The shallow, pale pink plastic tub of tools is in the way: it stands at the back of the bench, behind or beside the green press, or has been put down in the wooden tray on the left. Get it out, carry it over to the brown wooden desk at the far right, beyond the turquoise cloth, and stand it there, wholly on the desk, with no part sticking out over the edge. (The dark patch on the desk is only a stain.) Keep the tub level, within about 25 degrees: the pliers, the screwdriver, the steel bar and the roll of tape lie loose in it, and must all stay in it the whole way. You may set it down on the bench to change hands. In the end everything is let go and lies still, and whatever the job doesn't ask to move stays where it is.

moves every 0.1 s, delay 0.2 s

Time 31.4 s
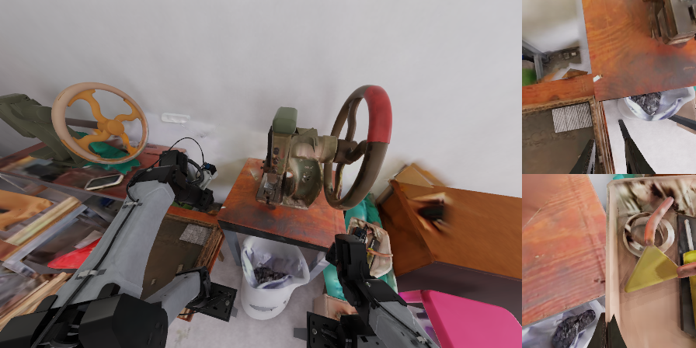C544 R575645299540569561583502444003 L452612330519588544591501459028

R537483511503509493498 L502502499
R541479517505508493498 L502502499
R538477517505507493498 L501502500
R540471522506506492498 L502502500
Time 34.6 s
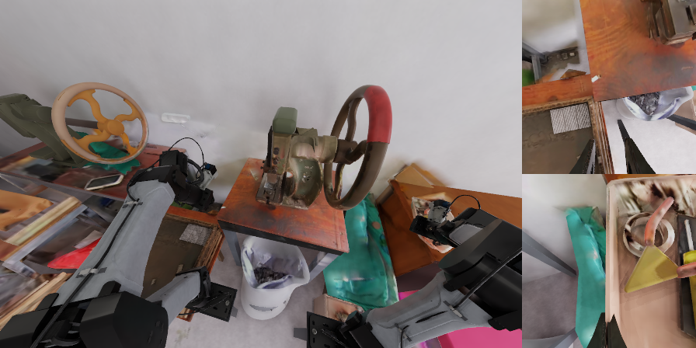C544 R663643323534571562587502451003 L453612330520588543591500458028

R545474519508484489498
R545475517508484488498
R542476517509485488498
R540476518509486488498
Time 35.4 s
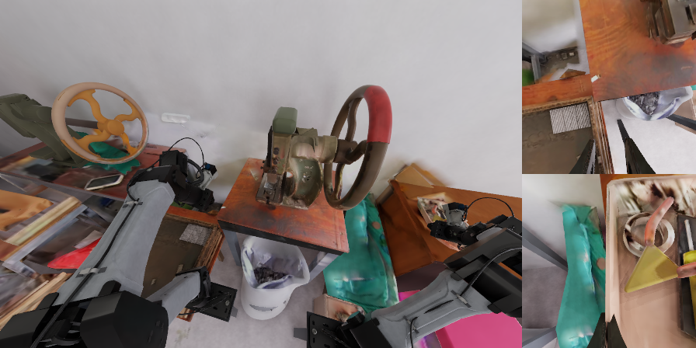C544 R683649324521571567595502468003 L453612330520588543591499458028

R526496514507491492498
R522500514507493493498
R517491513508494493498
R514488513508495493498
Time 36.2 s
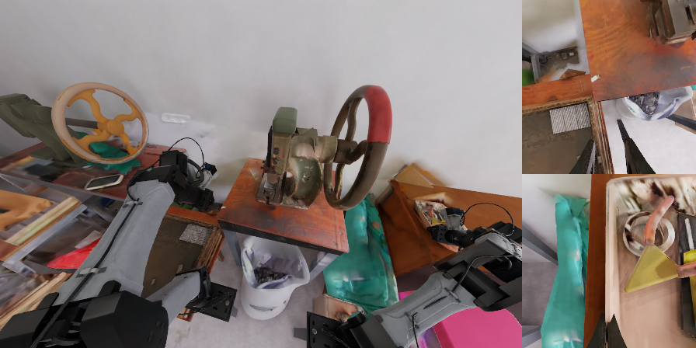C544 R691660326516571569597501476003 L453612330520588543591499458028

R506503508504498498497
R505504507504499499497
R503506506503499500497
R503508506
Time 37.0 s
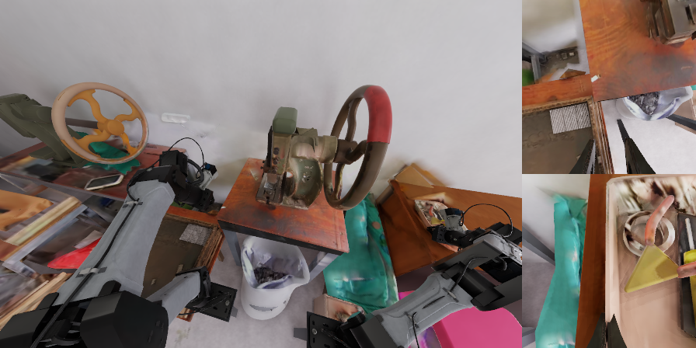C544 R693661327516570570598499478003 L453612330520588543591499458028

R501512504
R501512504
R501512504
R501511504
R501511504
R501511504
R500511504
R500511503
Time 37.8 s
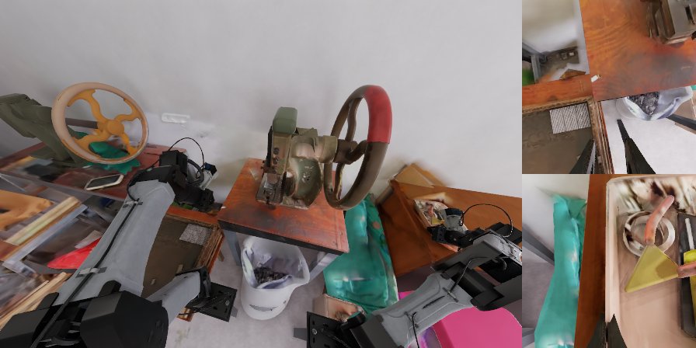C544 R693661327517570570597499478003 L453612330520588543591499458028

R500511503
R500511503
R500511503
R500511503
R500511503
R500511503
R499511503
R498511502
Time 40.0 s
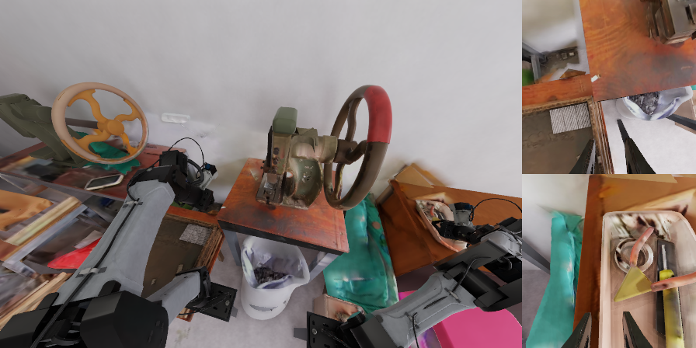C544 R696649328522565573597493477030 L453612330520588543591499458028

R497445491503500493500
R498457492502500494500
R498467494501500496500
R497472495501500497500
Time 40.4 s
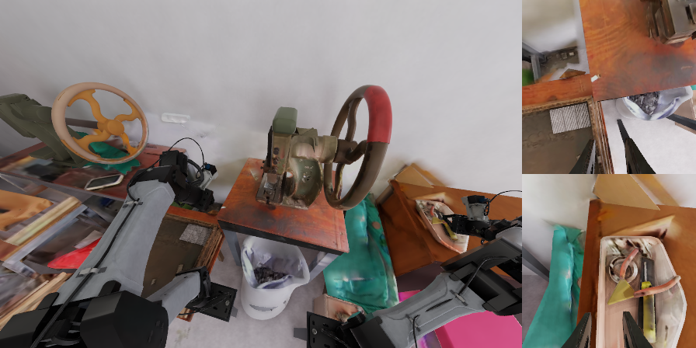C544 R696638328525561575597488477030 L453612330520588543591499458028

R497471495501501497500
R497472495501501497500
R497472495501501497500
R498470496501501497500
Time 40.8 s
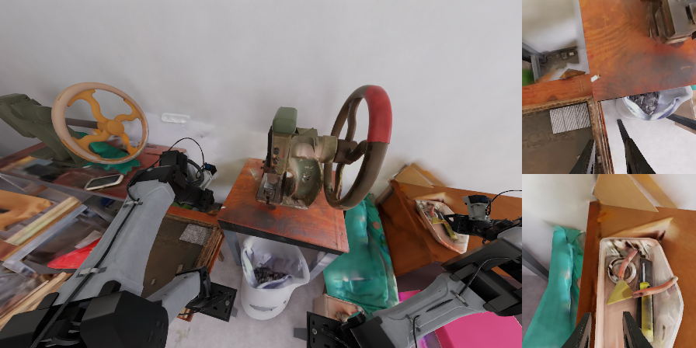C544 R696637327526561575597488477030 L453612330520588543591499458028

R498469496501501496500
R498468496501501496500
R498469496501501496500
R498469496501501496500
R498469496501501496500
R498469496501501496500
R498469496501501496500
R499470496501501496500
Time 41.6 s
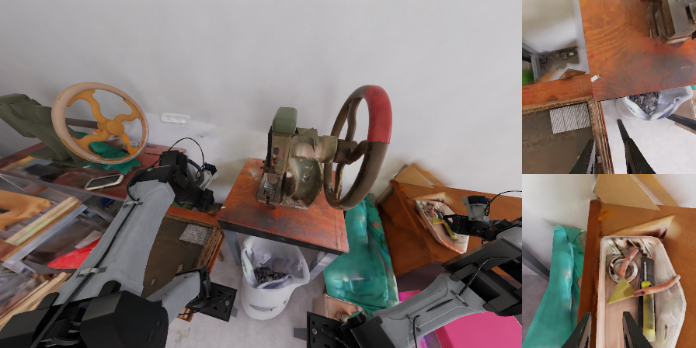C544 R696637327525561575597488477030 L453612330520588543591499458028

R500475497501501497500
R501485497
R501496497
R501498497
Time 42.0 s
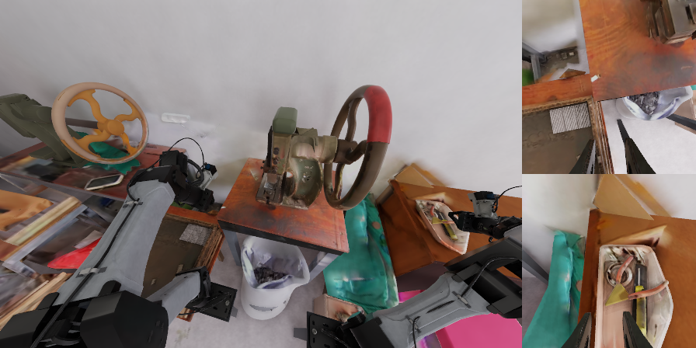C544 R696630327527559576596485477030 L453612330520588543591499458028

R501498497
R501498497
R501498498
R501498498
R501498498
R501498498
R501498498
R501497498
R502497498
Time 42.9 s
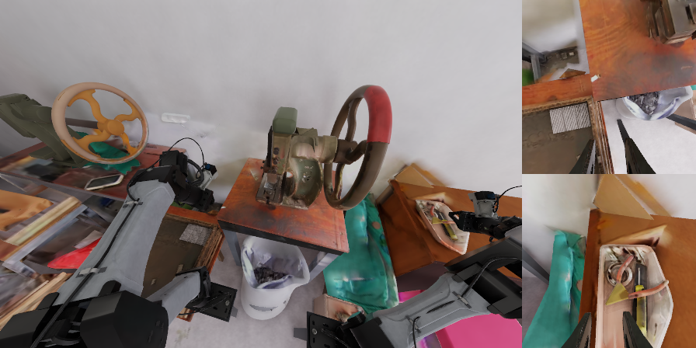C544 R695630327527559576596486477030 L453612330520588543591499458028

R502497499
R501496499
R501496499
R501497500
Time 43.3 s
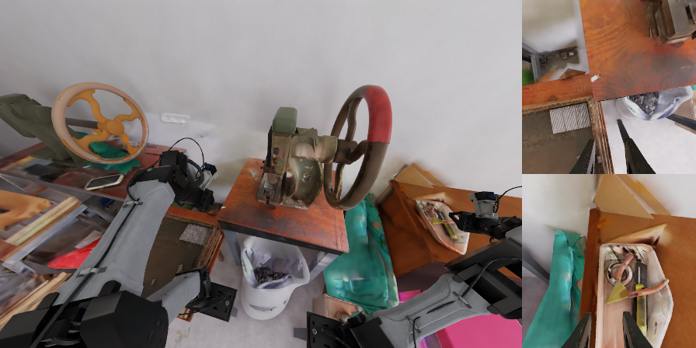C544 R695630326527560576596486477030 L453612330520588543591499458028

R501497500
R501496500
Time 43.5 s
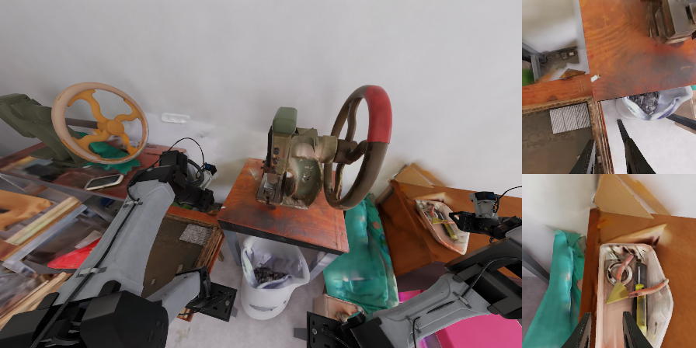C544 R695630326527560576596486477030 L453612330520588543591499458028

done
